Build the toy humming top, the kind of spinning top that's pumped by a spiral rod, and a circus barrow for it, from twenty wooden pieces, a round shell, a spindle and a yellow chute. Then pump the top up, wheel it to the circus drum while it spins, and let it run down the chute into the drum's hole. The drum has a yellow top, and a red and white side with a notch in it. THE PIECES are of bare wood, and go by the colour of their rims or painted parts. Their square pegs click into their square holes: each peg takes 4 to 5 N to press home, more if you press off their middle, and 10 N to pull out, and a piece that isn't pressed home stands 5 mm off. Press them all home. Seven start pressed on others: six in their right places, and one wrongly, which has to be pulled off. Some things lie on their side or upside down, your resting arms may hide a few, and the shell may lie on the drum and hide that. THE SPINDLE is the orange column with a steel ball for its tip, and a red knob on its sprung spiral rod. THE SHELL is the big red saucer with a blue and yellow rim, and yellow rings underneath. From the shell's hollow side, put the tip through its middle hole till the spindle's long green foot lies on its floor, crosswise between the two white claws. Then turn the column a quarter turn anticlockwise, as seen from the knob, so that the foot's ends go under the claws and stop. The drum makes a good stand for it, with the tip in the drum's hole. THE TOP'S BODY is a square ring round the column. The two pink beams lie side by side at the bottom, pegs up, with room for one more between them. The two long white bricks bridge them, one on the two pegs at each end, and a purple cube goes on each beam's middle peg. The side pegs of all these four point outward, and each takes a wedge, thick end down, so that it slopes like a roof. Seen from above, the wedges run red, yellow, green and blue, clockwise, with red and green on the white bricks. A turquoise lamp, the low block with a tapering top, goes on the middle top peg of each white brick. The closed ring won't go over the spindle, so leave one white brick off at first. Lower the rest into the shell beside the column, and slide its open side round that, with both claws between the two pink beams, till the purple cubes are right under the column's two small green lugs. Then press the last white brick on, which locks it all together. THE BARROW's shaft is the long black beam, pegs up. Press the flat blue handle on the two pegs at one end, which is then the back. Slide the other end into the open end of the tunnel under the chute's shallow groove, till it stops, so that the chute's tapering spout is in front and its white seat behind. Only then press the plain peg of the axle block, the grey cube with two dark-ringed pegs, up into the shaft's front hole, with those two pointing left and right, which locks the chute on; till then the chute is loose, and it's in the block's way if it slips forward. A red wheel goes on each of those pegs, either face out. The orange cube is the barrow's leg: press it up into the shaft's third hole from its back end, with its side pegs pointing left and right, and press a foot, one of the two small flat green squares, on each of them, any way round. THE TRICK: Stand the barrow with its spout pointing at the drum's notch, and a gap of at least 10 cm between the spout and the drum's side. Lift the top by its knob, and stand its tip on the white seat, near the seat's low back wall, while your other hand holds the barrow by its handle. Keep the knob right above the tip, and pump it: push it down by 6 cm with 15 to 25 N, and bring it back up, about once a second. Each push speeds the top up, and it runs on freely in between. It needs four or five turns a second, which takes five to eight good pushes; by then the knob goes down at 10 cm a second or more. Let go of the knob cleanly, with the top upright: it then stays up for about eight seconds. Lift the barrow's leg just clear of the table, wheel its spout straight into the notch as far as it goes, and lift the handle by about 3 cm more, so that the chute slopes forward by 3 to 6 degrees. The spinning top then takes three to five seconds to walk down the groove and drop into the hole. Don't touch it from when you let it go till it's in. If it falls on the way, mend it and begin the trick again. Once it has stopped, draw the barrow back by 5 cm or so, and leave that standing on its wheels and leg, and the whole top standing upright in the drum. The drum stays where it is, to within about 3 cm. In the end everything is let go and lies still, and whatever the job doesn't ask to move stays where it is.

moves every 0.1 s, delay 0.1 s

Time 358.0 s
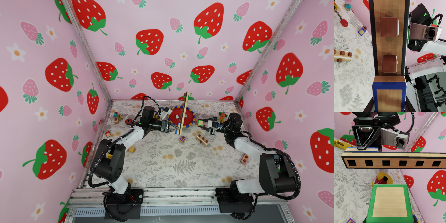C551 R545665362404506528520445581031 L518668353599514491507416446031

L522488502505499497490
L520488500505499497490
L513486500505499497490
L510486501505499497490
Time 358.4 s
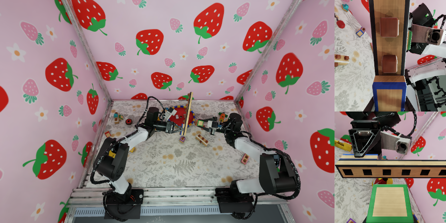C551 R545665362404506528520445581031 L524668352599514491507416446031

L510487502505499497490
L511488500505500497490
L512489499505501497490
L512488499505500497490
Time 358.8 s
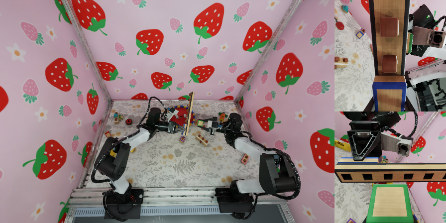C551 R545665362404506528520445581031 L526669353599513492507416446031

L511487500505500497490
L509486500505500497490
L505486501505500497490
L503485501505500497490
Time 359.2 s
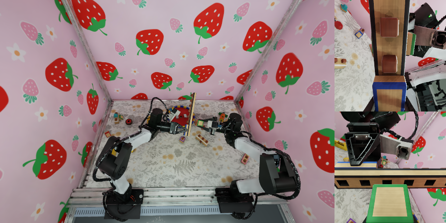C551 R545665362404506528520445581031 L529669352599514492507416446031

L503485501506500497490
L503485501506501497490
L503485500506501497490
L503486500505501498490
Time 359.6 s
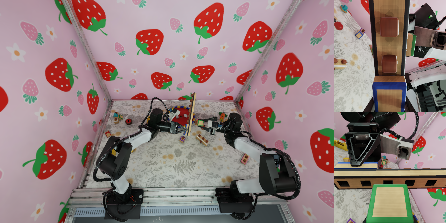C551 R545665362404506528520445581031 L529669353599513493507416446031

L502487500505501498490
L502487501504500498490
L501489501504500498490
L500491501503500499490
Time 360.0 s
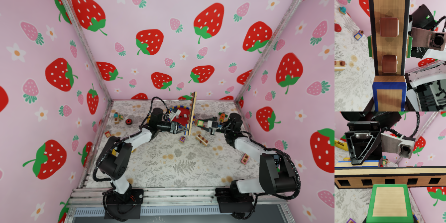C551 R545665362404506528520445581031 L529668353599513492506417444031

L500493500
L499495499
L499498499
L499499498
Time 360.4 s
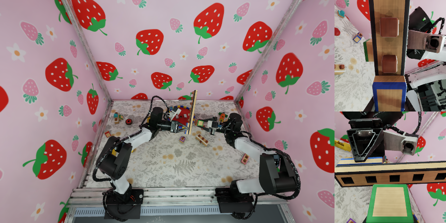C551 R545665362404506528520445581031 L530666353599512493505419442031

hold
hold
L499502499
L500503500
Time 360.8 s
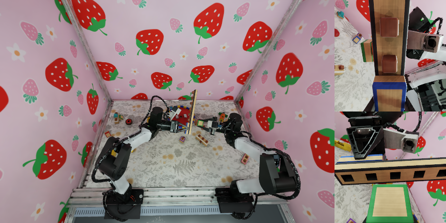C551 R545665362404506528520445581031 L529665353599512493505419442031

L500503500
L500502500
hold
hold
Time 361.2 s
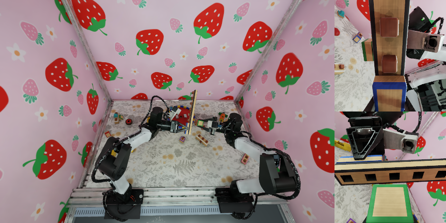C551 R545665362404506528520445581031 L529666353599512493506419442031

R500498500
R499495500501499499490
R499493500
R499492500502498498490
R498493499502498498490
R498493497502498498490
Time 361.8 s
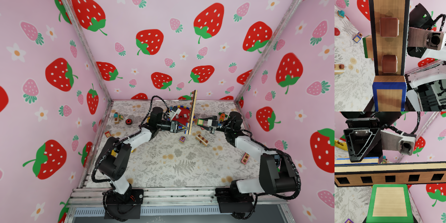C551 R545663363404507528519444581031 L529666353599512493506419442031

R499496496502498498490
R499497496
R496496496
R494495496
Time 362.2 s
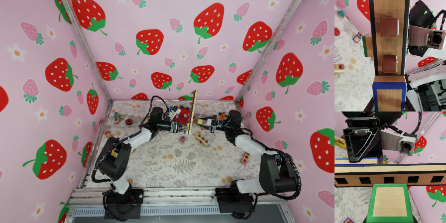C551 R544663363404509527518444581031 L529666353599512493506419442031

R492494497
R493494499
R494494501
R495494501
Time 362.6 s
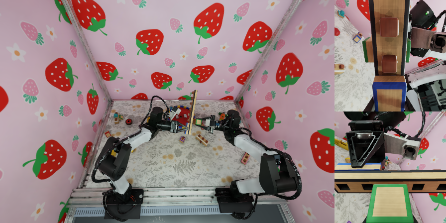C551 R541663362404509525516443581031 L529666353599512493506419442031

R495495501
R497496501
R497495501
R497495500
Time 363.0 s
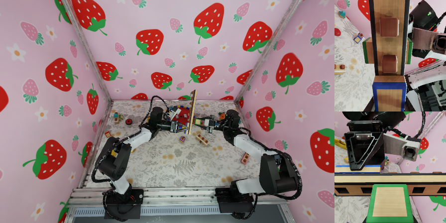C551 R541663362404509526516443581031 L529666353599512493506419442031

R498495500
R498495500
R497495500
R498495500
R498495499
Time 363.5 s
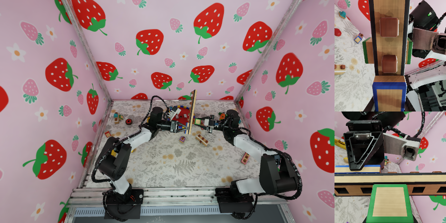C551 R541663362404509527517444581031 L529666353599512494506419442031

R498495499 L500500498
R498496499 L501501498
R499496498 L501501498
R499496498 L501501498
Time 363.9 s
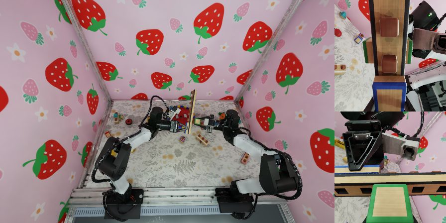C551 R541662363404509527517443581031 L529665353599512494506419442031

R499496498 L501501497
R499497498 L501501498
R499497498 L501501498
R499497498 L501501498
R499497498 L501501498
R499497498 L501501498
R499497499 L501501498
R499498499 L501501498
R499498499 L500501498
R499498499 L500502498
R499498499 L500502498
L501502499
L501502499
L501502499
L501502499
L501502499
R499497500 L501502499
R499495500 L501502499
R499495500 L501502499
R499495500 L501502499
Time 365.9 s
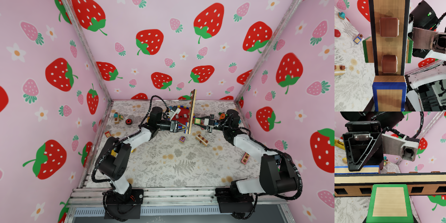C551 R540662363404509527517443580031 L529665353599511493505419441031

R499497499 L501503499
R499497499 L501503499
R499497499 L501503499
R499497499 L501503499
R499498499 L501503499
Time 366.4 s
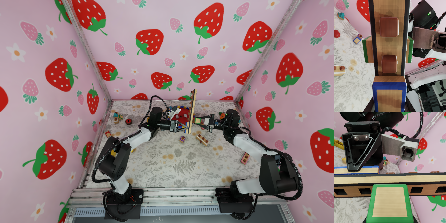C551 R540661363404509527517443580031 L529665353599511493505419441031

R499498499 L501503499
R499497499 L501503499
R499498499 L501503499
R499498499 L501503499
R499498499 L501503499
R499498499 L501503499
R499496499 L501503499
R499495499 L501503499
R499495499 L501503499
R499495499 L501503499
R499495499 L501504499
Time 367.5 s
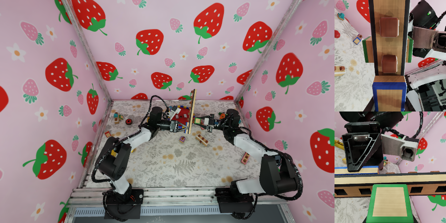C551 R540661363404509527517443581031 L529665353599511493505420441031

R499496499 L501504499
R499496499 L501504499
R499496499 L501504499
R499496499 L501504499
R499496499 L501504499
R499496499 L501504499
R499496500 L501504499
R499496499 L501504499
R499496499 L501504499
R499496499 L501504499
R500495499 L501504499
R502494499 L501504499
R502494499 L501504499
R502495499 L501504499
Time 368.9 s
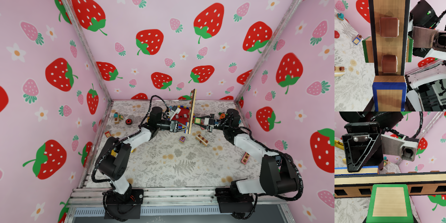C551 R540661363404509527517444581031 L529664353599511493504420440031

R502495499 L501505499
R502496500 L501505500497499501490
R502496500 L501505500497499501490
R502496500 L501505500497499501490
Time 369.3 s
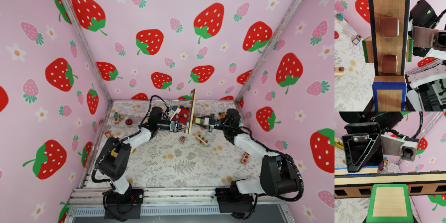C551 R540660363404509527517444581031 L529664353599510493504420440031

R502497500 L501506499497499502490
R501498500 L501507499497499502490
R501498500 L500507499496499502490
R501498500 L501507499496499502490
R501498500 L501507499496499502490
R501498500 L500507499496499502490
R501498500 L500507499496499502490
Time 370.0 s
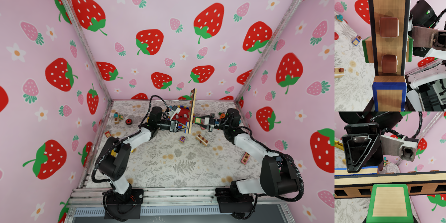C551 R540660363404509527517443581031 L529664353599510493504421439031

L500507500496499502490
R501502499 L500506500497499502490
R500503499 L500506501497499502490
R500503499 L500505501497499502490
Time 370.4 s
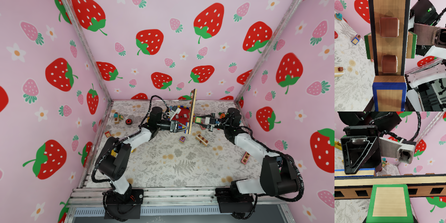C551 R541659363404508526517442580031 L529664353599510492503420440031

R500503499 L500505502498499502490
R500503499 L500505502498498502490
R499503499 L500504502
R499503499 L500503503
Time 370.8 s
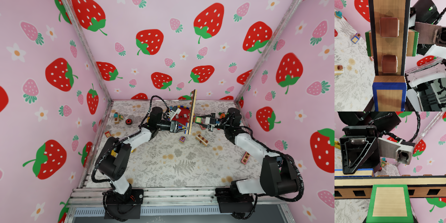C551 R541659363404508527517442580031 L529665352599511491504419441031

R499503499 L500503503
R498505497 L500503503
R496507496 L500503502
R496508495 L500503502
